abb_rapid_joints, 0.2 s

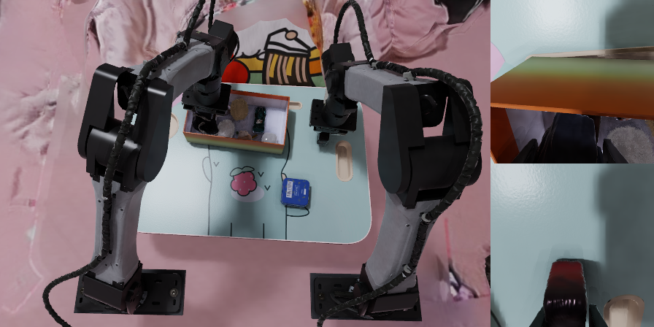R joints 7 127 76 -40 0 15, 375 -182 33, -1 0 -100, -13 -99 0, 31. L joints -19 135 97 -54 -7 -13, 410 109 54, 0 13 -99, -11 -99 -12, 52. Camera 57 3 819, 28 1 -96, 2 -100 0
T_ROB_R: MoveAbsJ [7.1,126.8,76.3,-40.1,0.1,14.7], vmax, fine, tool0;
T_ROB_R: g_MoveTo 31.0;
T_ROB_L: MoveAbsJ [-19.3,135.2,97.0,-54.1,-7.1,-12.8], vmax, fine, tool0;
T_ROB_L: g_MoveTo 51.8;

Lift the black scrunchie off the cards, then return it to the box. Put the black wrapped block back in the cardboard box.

T_ROB_R: MoveAbsJ [7.2,127.0,76.2,-39.7,0.1,14.8], vmax, fine, tool0;
T_ROB_R: g_MoveTo 18.8;
T_ROB_L: MoveAbsJ [-19.4,134.9,98.4,-55.4,-7.2,-12.9], vmax, fine, tool0;
T_ROB_L: g_MoveTo 40.6;
